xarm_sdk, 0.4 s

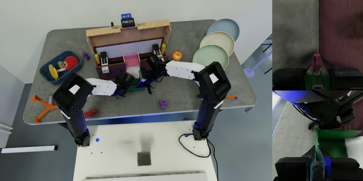R 278 12 63, -9 70 -71, 99 14 0, 4. L 357 112 21, 74 12 -67, 66 9 75, 14. Camera -150 31 819, 47 -1 -88, -5 -100 -1
right.set_servo_cartesian([278.4, 12.1, 62.8, 179.8, -45.0, 97.9])
right.set_gripper_position(37)
left.set_servo_cartesian([356.8, 111.8, 21.4, 131.8, -0.9, 98.7])
left.set_gripper_position(134)

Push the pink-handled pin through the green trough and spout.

right.set_servo_cartesian([278.4, 12.1, 62.9, 179.8, -45.0, 97.9])
right.set_gripper_position(0)
left.set_servo_cartesian([358.0, 100.4, 21.4, 132.0, 0.2, 97.9])
left.set_gripper_position(80)
